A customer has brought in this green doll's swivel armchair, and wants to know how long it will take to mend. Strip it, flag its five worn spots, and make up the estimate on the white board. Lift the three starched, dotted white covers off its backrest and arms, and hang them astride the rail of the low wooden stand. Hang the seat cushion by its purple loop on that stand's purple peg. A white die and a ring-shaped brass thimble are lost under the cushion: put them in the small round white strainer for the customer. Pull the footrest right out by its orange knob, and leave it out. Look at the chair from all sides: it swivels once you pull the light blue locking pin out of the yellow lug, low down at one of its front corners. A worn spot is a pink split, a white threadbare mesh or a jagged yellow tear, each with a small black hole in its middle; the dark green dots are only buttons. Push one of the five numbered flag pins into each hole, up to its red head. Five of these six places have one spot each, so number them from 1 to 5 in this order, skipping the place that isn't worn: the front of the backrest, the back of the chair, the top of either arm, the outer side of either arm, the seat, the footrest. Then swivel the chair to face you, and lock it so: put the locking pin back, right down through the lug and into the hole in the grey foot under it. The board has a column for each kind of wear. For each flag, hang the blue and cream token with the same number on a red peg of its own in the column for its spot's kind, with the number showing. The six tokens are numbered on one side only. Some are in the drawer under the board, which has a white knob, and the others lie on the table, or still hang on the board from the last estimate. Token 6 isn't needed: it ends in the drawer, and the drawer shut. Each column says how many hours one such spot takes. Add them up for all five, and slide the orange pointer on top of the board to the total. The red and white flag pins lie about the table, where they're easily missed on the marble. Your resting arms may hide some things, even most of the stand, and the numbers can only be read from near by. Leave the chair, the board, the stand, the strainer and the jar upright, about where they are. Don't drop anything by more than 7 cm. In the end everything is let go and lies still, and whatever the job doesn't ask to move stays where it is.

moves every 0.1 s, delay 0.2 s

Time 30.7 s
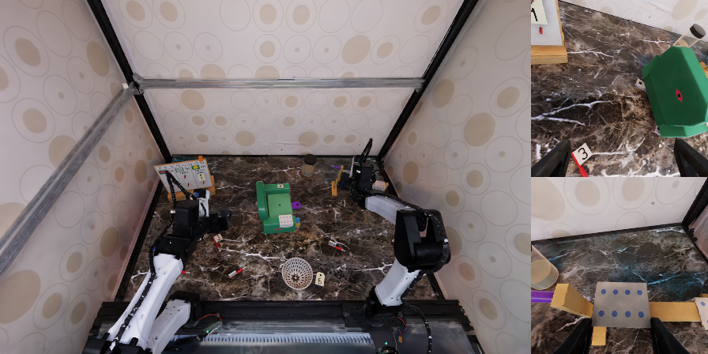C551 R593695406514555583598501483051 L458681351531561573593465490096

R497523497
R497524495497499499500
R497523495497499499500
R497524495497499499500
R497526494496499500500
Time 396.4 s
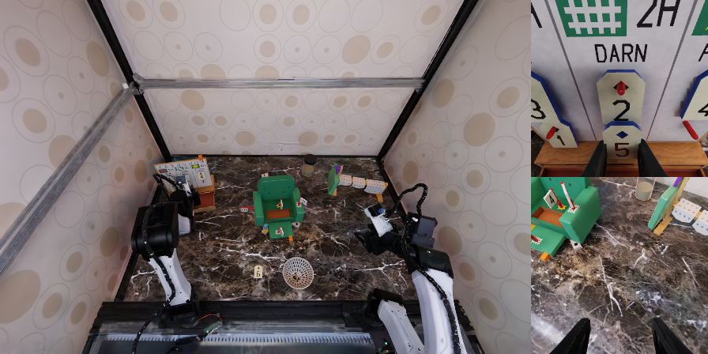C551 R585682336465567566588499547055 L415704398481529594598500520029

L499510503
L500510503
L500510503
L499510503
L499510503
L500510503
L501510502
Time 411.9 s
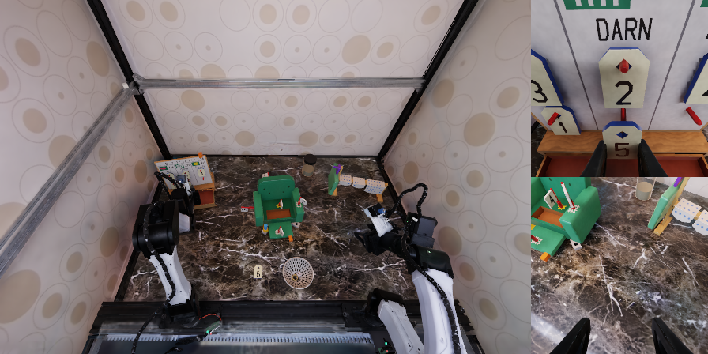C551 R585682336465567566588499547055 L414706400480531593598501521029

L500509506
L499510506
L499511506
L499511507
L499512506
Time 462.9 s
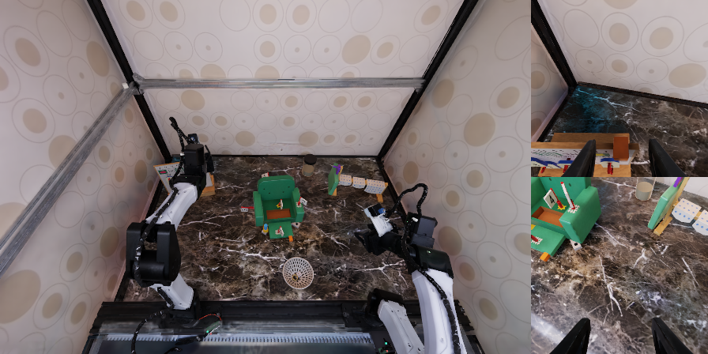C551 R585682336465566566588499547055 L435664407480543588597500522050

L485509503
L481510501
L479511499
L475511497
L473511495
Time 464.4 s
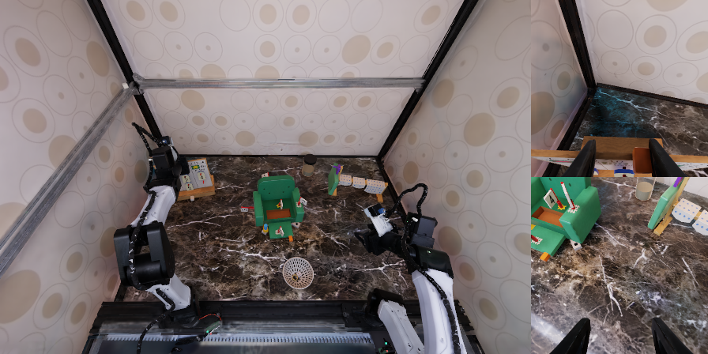C551 R585682336465566566588499547055 L411665404479543588597498524050

L490508495
L490508495
L491508496
L494508496
L496508497
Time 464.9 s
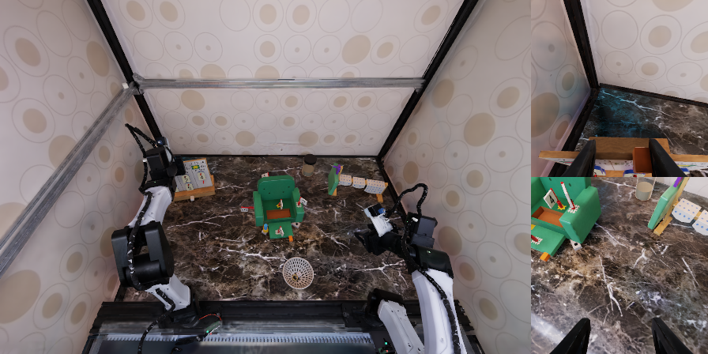C551 R585682336465566566588499547055 L408665403480543588597498523050

L497508497
L497508497
L497508497
L498507498
L499503499
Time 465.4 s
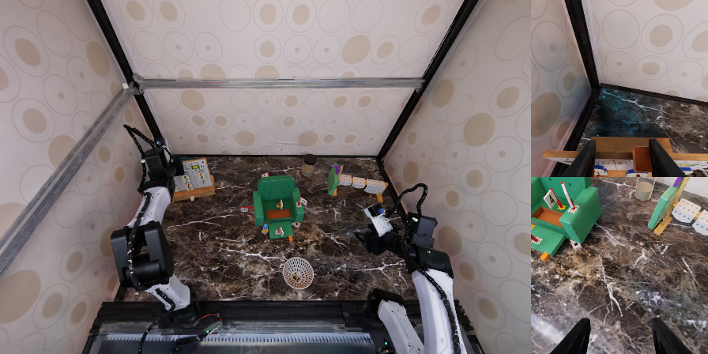C551 R585682336465566566588499547055 L407666403480543588597498523050

hold
hold
hold
L503503499499499499500
L505505499497499499500
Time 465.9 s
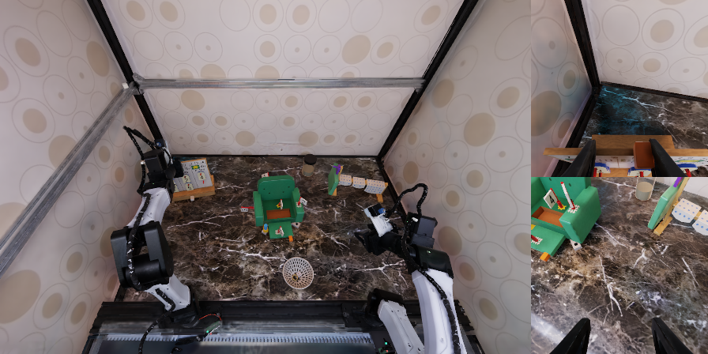C551 R585682336465566566588499547055 L407667402480544588598499522050

L511498486496500499500
L516489473495501499500
L524487457493506500500
L531488448491511502500
L537508443487517503500
L542527442482521503500
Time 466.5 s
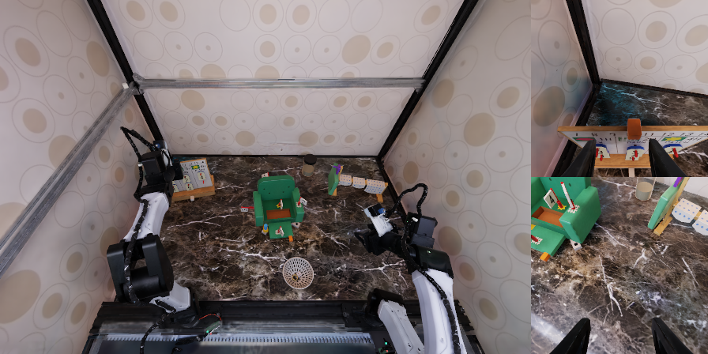C551 R585682336465566566588499547055 L411660392482544588598501519050

L545541441480524502500
L545543440480525501500
L545540439481525500500
L546536438483525500500
L545535438485525499500
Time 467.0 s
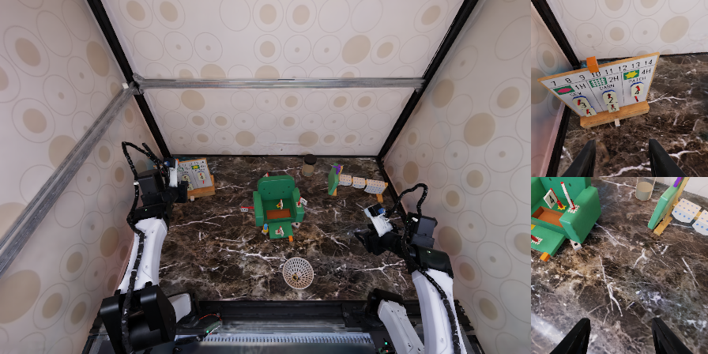C551 R585682336465566566588499547055 L425666369502557582600507493050

L545536436485525498500
L543534439486524496500
L541532441487523496500
L534528449489519495500
L529525456490515495500
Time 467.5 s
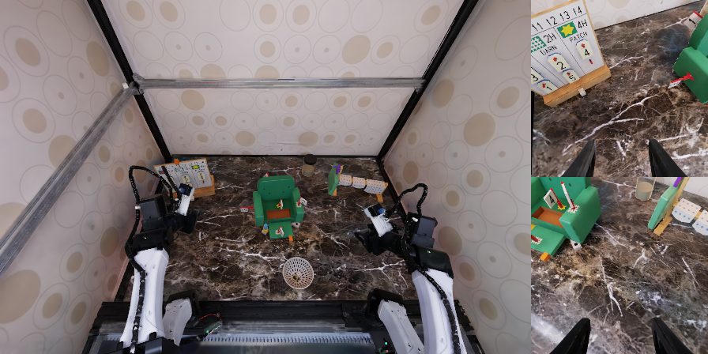C551 R585682336465566566588499547055 L439675347523565573594506465050

L520518470492510496500
L513513480494506496500
L509510489495504497500
L507508492495503497500
L506508494494502497500
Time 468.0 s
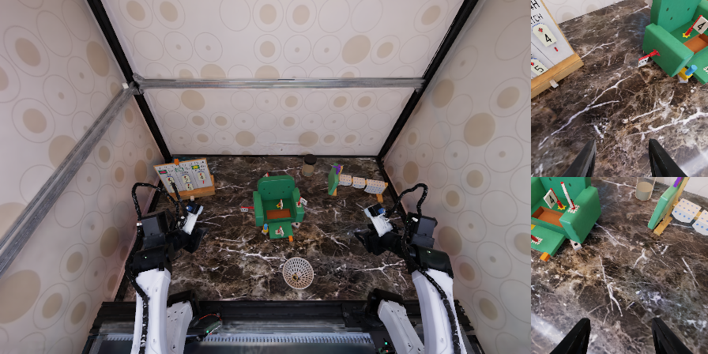C551 R585682336465566566588499547055 L445678337531566569589505455050

L506507494494502497500
L505506495495501497500
L503504497497501498500
L502501499
hold
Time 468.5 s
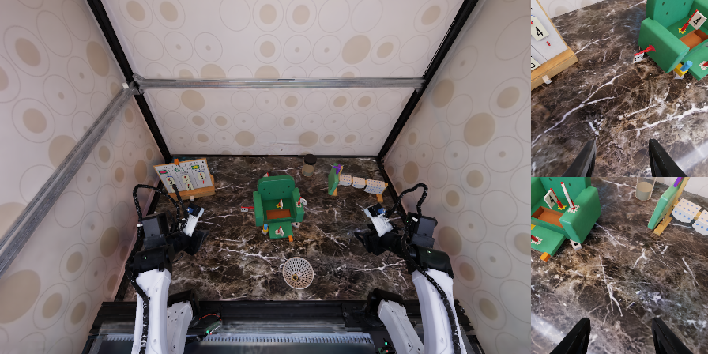C551 R585682336465566566588499547055 L446680335533568566589501454050

hold
hold
hold
hold
hold
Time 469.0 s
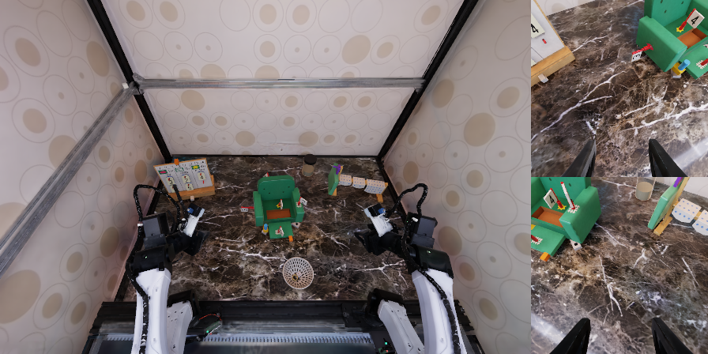C551 R585682336465566566588499547055 L446680335534568565589500454050

hold
hold
hold
hold
hold
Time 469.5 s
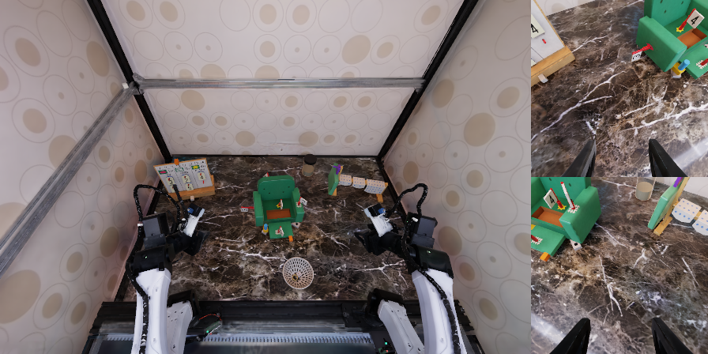C551 R585682336465566566588499547055 L446680335534568565589500454050

hold
hold
hold
hold
hold
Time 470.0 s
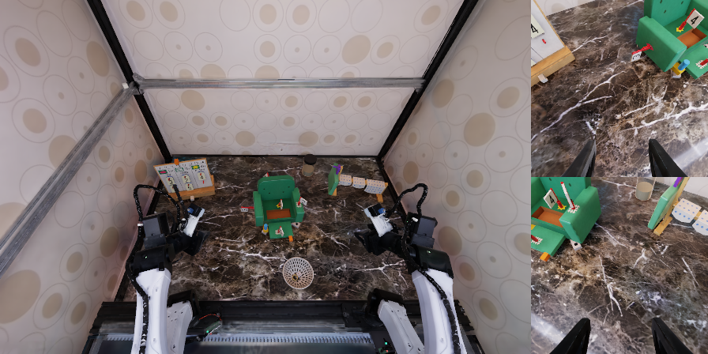C551 R585682336465566566588499547055 L446680335534568565589500453050

done
